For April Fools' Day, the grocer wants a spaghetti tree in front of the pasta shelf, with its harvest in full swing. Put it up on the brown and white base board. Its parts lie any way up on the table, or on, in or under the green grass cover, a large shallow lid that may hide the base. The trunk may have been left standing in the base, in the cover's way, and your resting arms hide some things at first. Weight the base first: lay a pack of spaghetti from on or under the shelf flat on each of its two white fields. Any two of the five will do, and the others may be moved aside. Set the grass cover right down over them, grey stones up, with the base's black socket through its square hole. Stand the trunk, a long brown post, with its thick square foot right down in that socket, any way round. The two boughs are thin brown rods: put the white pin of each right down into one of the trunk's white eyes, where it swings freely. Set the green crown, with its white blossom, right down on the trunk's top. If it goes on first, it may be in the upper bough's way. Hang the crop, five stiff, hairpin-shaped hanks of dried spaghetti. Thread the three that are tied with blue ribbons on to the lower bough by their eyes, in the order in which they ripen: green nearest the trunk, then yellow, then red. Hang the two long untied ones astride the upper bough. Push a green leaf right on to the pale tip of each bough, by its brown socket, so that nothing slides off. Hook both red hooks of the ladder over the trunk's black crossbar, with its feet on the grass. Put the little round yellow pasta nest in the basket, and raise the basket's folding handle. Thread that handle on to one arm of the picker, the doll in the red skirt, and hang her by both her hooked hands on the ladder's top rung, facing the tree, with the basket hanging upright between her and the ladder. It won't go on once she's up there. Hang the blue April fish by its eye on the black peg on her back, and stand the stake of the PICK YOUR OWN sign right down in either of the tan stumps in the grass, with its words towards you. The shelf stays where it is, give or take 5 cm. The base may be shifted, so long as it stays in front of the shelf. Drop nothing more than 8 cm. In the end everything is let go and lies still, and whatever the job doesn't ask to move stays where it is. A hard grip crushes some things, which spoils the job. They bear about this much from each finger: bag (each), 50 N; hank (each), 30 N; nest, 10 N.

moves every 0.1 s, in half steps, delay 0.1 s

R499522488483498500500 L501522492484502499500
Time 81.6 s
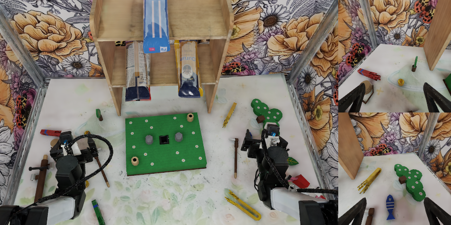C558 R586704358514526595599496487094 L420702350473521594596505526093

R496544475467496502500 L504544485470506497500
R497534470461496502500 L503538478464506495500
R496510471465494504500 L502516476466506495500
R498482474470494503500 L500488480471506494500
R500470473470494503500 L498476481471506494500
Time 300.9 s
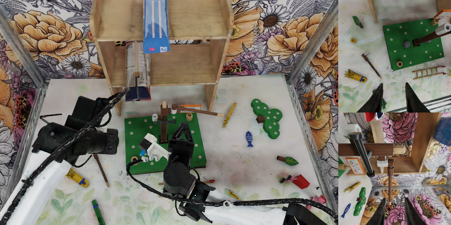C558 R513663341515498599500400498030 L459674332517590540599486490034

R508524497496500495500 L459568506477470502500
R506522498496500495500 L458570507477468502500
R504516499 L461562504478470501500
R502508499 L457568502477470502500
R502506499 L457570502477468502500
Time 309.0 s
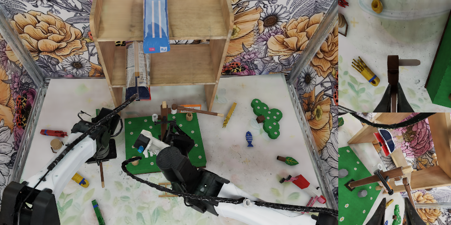C558 R503665341483528595543416532030 L443711335477596516596520521008

R500496477456498548500 L504410505530528543500
R504496475455502546500 L506408505531528544500
R507498470454504545500 L508404511534528542500
R509498466454506542500 L512400513536528541500
R514498462453510540500 L512400516537528540500
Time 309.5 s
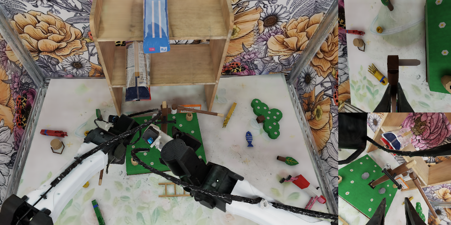C558 R503665336473544586562440551030 L449700334463586535592540501008

R517496460453512540500 L514400519539528538500
R520496457452514539500 L517400522540528537500
R524496455450516537500 L519402526542528536500
R524492455452518536500 L523404528542528536500
R524490455452518533500 L524406529542528536500
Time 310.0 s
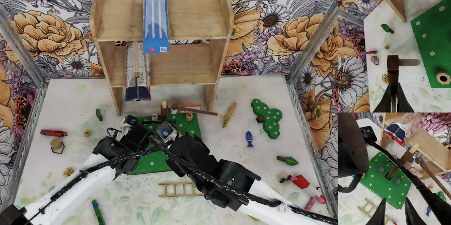C558 R507664328467559574576470558030 L456690336457571556580559486008

R522486459460516530500 L526408531542528536500
R520484463463516528500 L525408534544528535500
R515482474474512522500 L526406535544528532500
R511476484483510518500 L529404536544526529500
R508482494490508513500 L529402536545526526500
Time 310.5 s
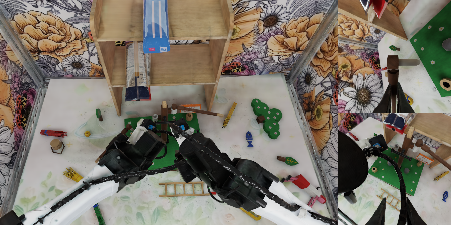C558 R511662322464568563583494555030 L463683340460553575559577477008

R504484499494504509500 L528404534545524526500
R501488502496504505500 L528406534544526522500
R500488503 L531406532543528520500
R498488504 L530404530544528519500
R496488505 L527402530543528518500
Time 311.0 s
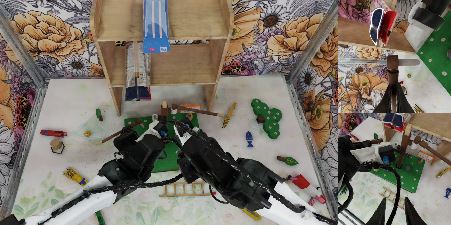C558 R512661321463569562585498553030 L469678346469535589535591477008

R496490505 L530402527542528516500
R498498504 L532402526542530516500
R498504504 L534404525542534516500
R497508502 L532410523542534516500
R497508502 L528410524542532513500
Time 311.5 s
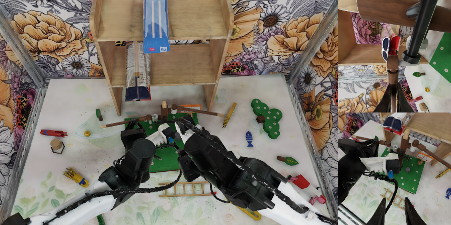C558 R512659321462568563585499552030 L475672350484518597510598484008

R498506501 L526412525543530510500
L518430524538522504500
L510448520534516499500
L504462509525510494500
L501466502522506489500
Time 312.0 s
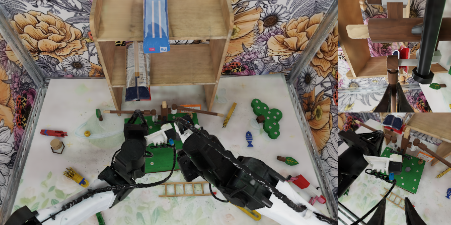C558 R511660321463569562585499552030 L478669355497504600495600496008

L499470498516504488500
L497476500515502486500
L497482500510500487500
L496488501509500488500
L496490501509500488500
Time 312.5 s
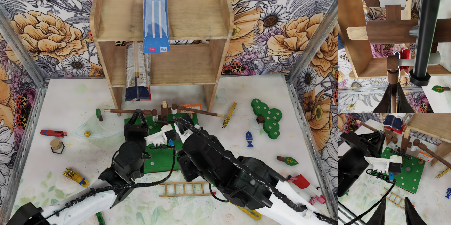C558 R511660321463569562585499552030 L478669355499501600495600499008

L494488499507500490500
L494488499507500490500
L496488498506500491500
L494488499506500491500
L496488501506500491500
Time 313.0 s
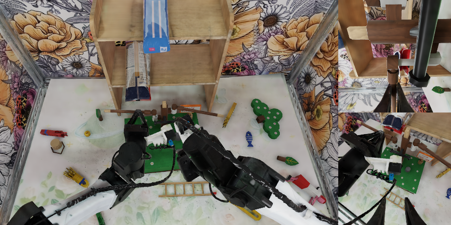C558 R511660321463569562585499552030 L478669355499500600495600500008

L497488500506500491500
L497488500504500492500
L500488500504500492500
L500488500505500494500
L500488500504500495500
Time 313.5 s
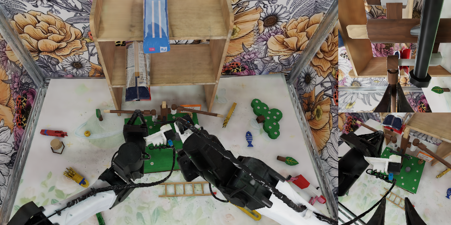C558 R511660321463569562585499552030 L478669355499499600497600501008

L500488500
L500490500
L500490500
L500492500
L500492500
L500492500
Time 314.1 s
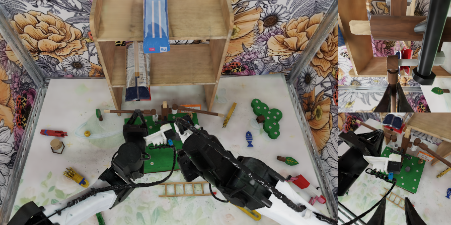C558 R511660321463569562585499552030 L478669355499499600499600501008

L500492500
L500494500
L500494500
L500494500
L500494500
L500494500
L500494500
L500494500
L500494500
L500494500
L504496505
L507498510
L507502510
L506508508
L505518506
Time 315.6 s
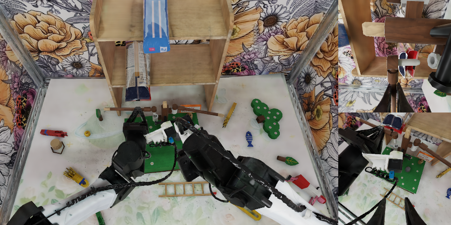C558 R511660321463569562585499552030 L478666356499496600500600504008

L504520505
L504520505
L504518505
L504516505
L501510502
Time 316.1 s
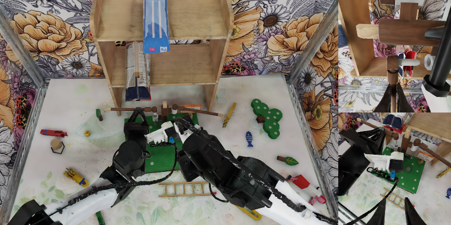C558 R511660321463569562585499552030 L479667357499497600499600503008

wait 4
L500502500
L500506500
L500508500498500501500
L502512499
L505514496497502502500
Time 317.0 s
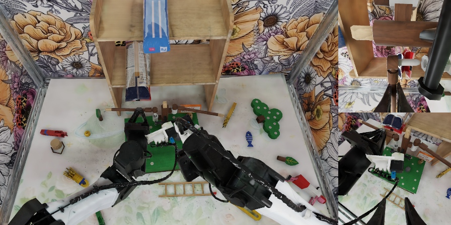C558 R511660321463569562585499552030 L479668357499498600499600502008

L502514499
L497514500497500502500
L502516499
L505518496495502504500
L502522499495500504500
L497524500494500505500
L497524500494500505500
L499522498495500504500
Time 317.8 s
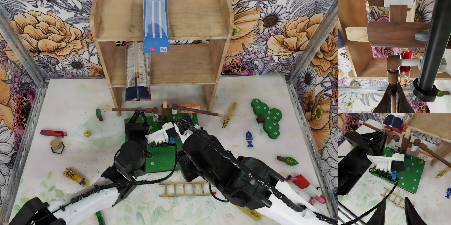C558 R511660321463569562585499552030 L479669357499498600499600502008

L499522498495500504500
L499522498495500504500
L499518498495500504500
L498518497
L498516497
L499516498
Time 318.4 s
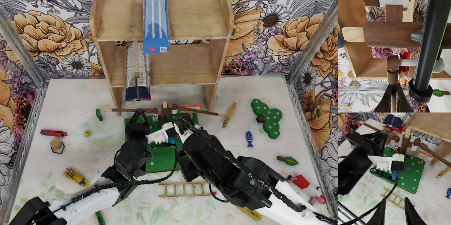C558 R511660321463569562585499552030 L479670357499499600498600501008

L499510498
L500506500
L500506500
L500504500
L500504500
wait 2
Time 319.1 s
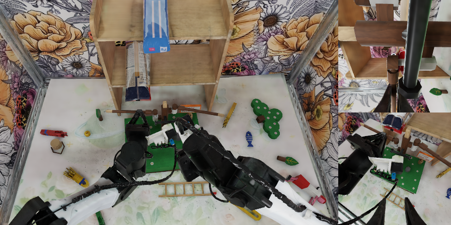C558 R511660321463569562585499552030 L479671357499500600497600500008

L498500497504494499500
L494500495510488500500
L495504494508488501500
L496502495508490501500
L502494493507494500500
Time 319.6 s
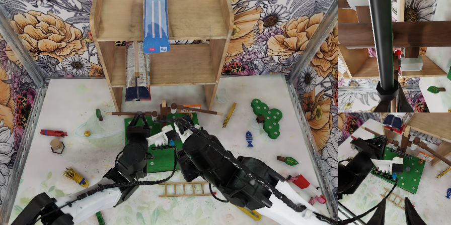C558 R511660321463569562585499552030 L478675357496501600495600499008

L502494493506496498500
L505500494
L504502495503498500500
L504502495
L502502496
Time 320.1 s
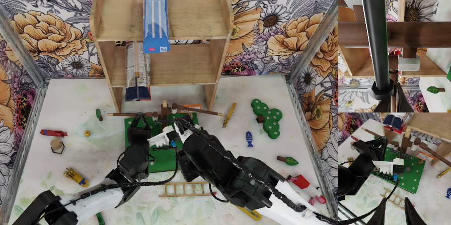C558 R511660321463569562585499552030 L479675357495499600496600501008

L502502496
L502502496
L502502496
L502502496
hold
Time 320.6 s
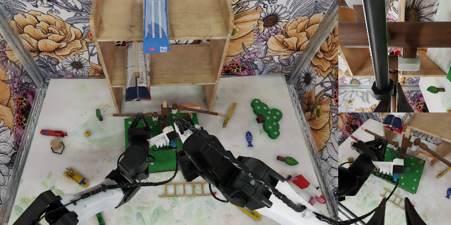C558 R511660321463569562585499552030 L479675357495498600496600501008

hold
hold
hold
L502502499498500501540
L500502500498500501540
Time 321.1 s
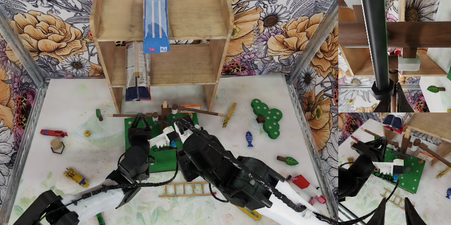C558 R511660321463569562585499552030 L479675356494498600495600502015

L500500500500500500529
L498498501502500499506
hold
L498496501
L498494501
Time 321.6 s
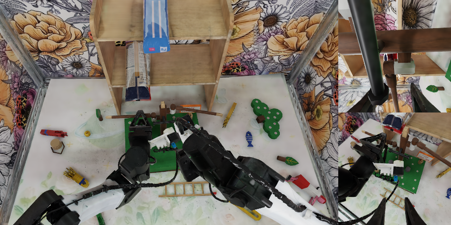C558 R511660321463569562585499552030 L479676356494499600494600501051

L498492501
L500494500
L500492500
L500494500
L500494500
L500494500
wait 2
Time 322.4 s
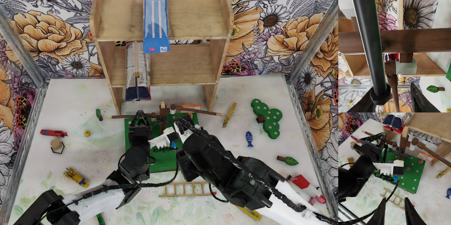C558 R511660321463569562585499552030 L479676356494498600495600502051

hold
L493496478500494500500
L486496455500488497500
L485506434498488497500
L487504422496490495500
L482512426492488489494
L479526428486486485494
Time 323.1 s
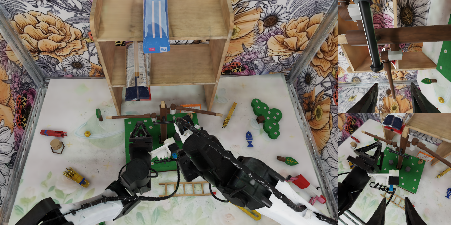C558 R511660321463569562585499552030 L479678346492500600494600499050

L472540436480482480490
L467548442473480478493
L461544452474478475500
L458538457474476472500
L458536461475476474500
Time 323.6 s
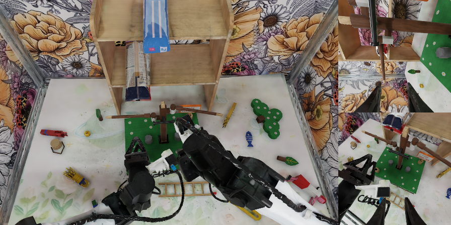C558 R511660321463569562585499552030 L477683335486512598509599489040

L462532463477476472500
L464530462476476471500
L466530461474476469500
L463530458472474469500
L461530454470474467500
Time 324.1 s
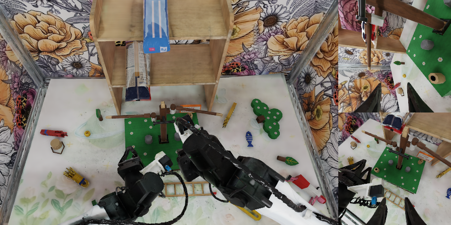C558 R511660321463569562585499552030 L473688329479529593530593478040

L460530453469474466500
L458530451468474464500
L460530450468474464500
L462530449467474462500
L463530448467474462500
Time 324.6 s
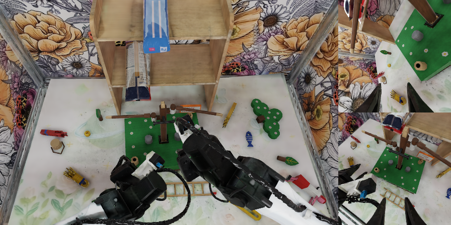C558 R511660321463569562585499552030 L469693323477549584555578470040

L463528448465474464500
L462528449465474464500
L462528449465474464500
L462528449466474465500
L462528446465474466500
